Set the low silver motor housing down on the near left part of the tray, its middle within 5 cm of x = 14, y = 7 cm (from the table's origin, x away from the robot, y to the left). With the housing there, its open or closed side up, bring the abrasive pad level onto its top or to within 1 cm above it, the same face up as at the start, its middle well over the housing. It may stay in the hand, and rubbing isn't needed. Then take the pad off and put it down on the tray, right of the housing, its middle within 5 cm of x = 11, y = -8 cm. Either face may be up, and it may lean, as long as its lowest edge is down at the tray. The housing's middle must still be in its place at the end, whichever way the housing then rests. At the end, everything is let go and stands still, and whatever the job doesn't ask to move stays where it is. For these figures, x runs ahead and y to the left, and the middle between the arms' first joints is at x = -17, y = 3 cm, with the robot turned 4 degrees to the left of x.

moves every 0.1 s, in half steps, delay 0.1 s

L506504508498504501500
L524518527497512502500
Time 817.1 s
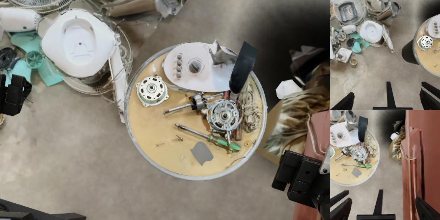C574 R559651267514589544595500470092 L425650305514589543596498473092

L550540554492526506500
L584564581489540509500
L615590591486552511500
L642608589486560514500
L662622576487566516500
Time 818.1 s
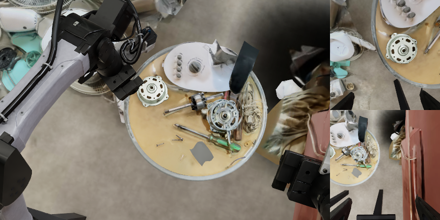C574 R559651267514589544595500470092 L475699324517598507558496418092

L576552499502530503500
L541514511507516499500
L526488520510508497500
L519482521510504497500
L518482519509502495500
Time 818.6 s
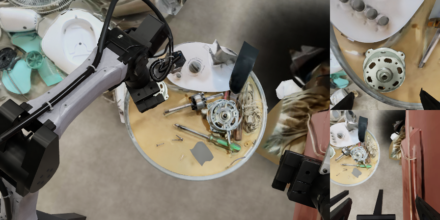C574 R559651267514589544595500470092 L485710322514599502544495410092

L518484516508502497500
L518484516508502497500
L518486516508502497500
L517486515508502497500
L517486515508502497500
L517488515508502497500
L517488515508502497500
L516488513508502497500
L516488513508502497500
L516488513506502498500
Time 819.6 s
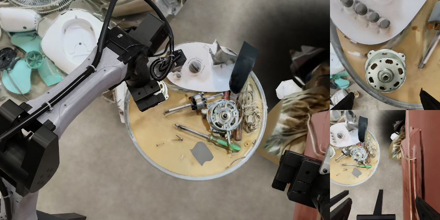C574 R559651267514589544595500470092 L485710322514599503544496410092

L514488512506502498500
L514488512506502498500
L514488512506502498500
L514488512506502498500
L514488512506502498500
L513490510506502498500
L511494507
L505498503
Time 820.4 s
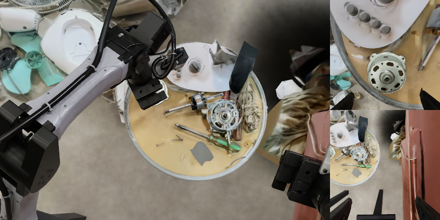C574 R559651267514589544595500470092 L487709323515599505543498410092

L504498505
L504500505
L504500505
L504498505
L504500505
L504500505
L504500505
L504500505
L504500505
L508508507502508499500
L511516507502516499500
L512528506500522500495
L512536506500526500495
L511542504500520500500
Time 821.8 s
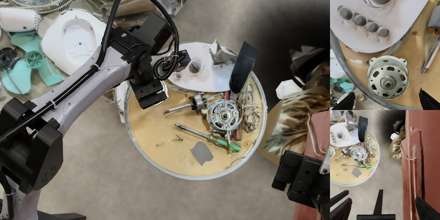C574 R559651267514589544595500470092 L488712325514599504535499406088

L508544501499512498500
L503536495499506498500
L499530486494504499500
L492526481491502502495
L492522481491502502495
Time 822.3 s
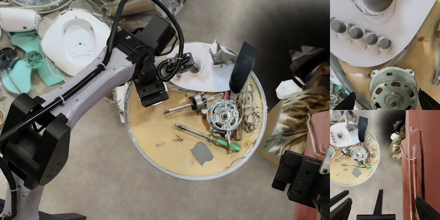C574 R559651267514589544595500470092 L490716327516598507531501405087

L492522481491500502490
L491522482491500502490
L490522485492500503490
L490522485492500503490
L489522486492500503490
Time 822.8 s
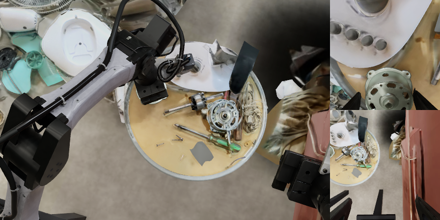C574 R559651267514589544595500470092 L490716326517598506530501405070

L489522486494500502490
L489522486494500502490
L489522486492500503495
L489522486492500503495
L487512487494500502495
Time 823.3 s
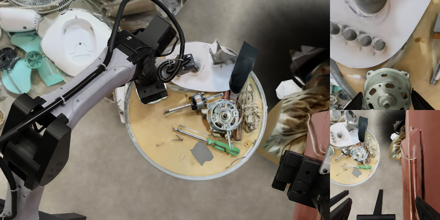C574 R559651267514589544595500470092 L490716326517598506530501405067

L487502487494500502505
L487464487494500502500
L490426487494500502500
L496418472499502498500
L507424461507504492500
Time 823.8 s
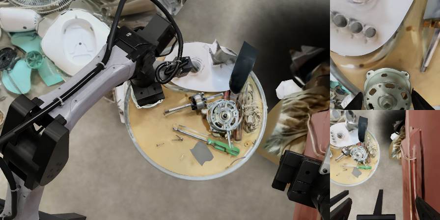C574 R559651267514589544595500470092 L488712323513599500529496405067

L504438441505506493500
L497456418503508495500
L491476411502506496500
L488490407500504497500
L490492429
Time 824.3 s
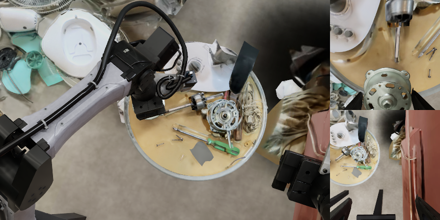C574 R559651267514589544595500470092 L489706311515599502522498403067

L490504449500498497500
L490514465
L487522467
L488518469500498500500
L490508475
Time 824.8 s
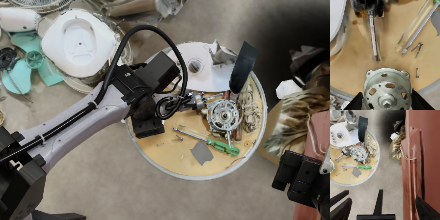C574 R559651267514589544595500470092 L489711303515599501520498402067

L491502482
L490500487
L490500490502496496500
L490502490
L490498490
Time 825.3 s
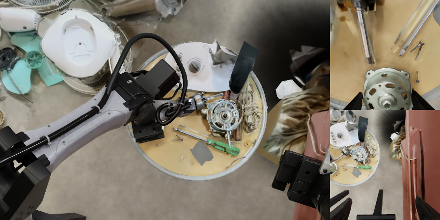C574 R559651267514589544595500470092 L489715301515599501519498402067

L490498490
L490498490
L490496490
L490496490
L490496490
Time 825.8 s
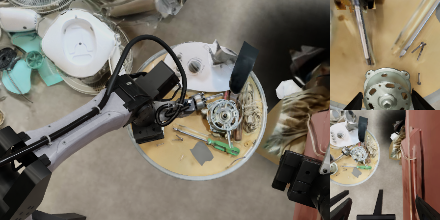C574 R559651267514589544595500470092 L489716301516599502519498402067

L490496490
L490496490
L490496490
L490496490
L492496493
L493496495
L493496495
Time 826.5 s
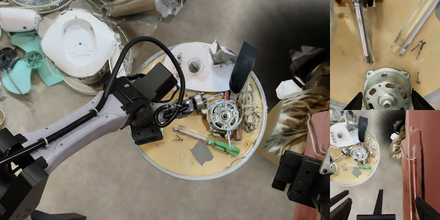C574 R559651267514589544595500470092 L489716301516599502520499402067

L496496495
L496496495
L498498497
L498498497
L498498497
L498498497
L498498497
L498498497
hold
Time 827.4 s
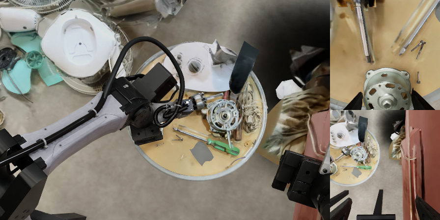C574 R559651267514589544595500470092 L488715301517599503521499402067

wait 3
L504502499
L513506500
L513508500
L516510500
L514512499
L513512500
L512512503498500501525
L512512503498500501525
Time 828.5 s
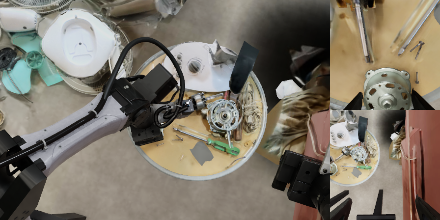C574 R559651267514589544595500470092 L489715300516599503522499402073

L514512504500500500514
L516512508
L516512508
L515512509
L515498509
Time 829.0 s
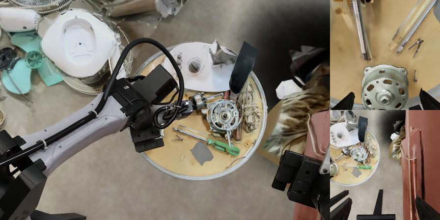C574 R559651267514589544595500470092 L488715299515599502523498403091

L515486509
R491512505498504501500 L519456511
R482524506497508502500 L526424520505504493500
R476532509497514502500 L534402527510504490500
R465542510497522502495 L522398528513500487500
R457548511497528502495 L508404529514496486500
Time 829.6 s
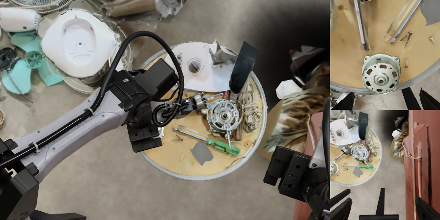C574 R555657270513591540595501467089 L486705298512599498523496403091

R453552509495534504500 L495412529513492487500
R456554509495538504500 L474430535512486486500
R457554511497540502500 L455446543512478486500
R459556512497542502500 L437458539510474487500
R475538507498534501500 L453480522504482492500
